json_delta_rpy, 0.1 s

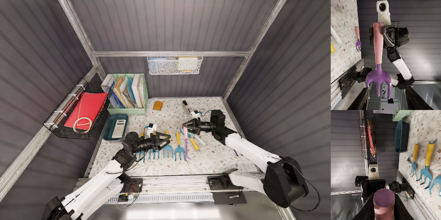R 272 -62 238, 13 98 -15, -2 -15 -99, 24. L 180 45 260, 23 -97 -5, 2 -4 100, 55. Camera -50 59 796, 63 -1 -78, -2 -100 -1

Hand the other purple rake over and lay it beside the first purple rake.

{"right": {"position": {"x": 12.5, "y": -22.2, "z": -12.0}, "rotation": {"roll": -5.6, "pitch": -1.2, "yaw": -3.9}, "grip": 0.05}, "left": {"position": {"x": -0.7, "y": 2.5, "z": -0.2}, "grip": 0.60}}
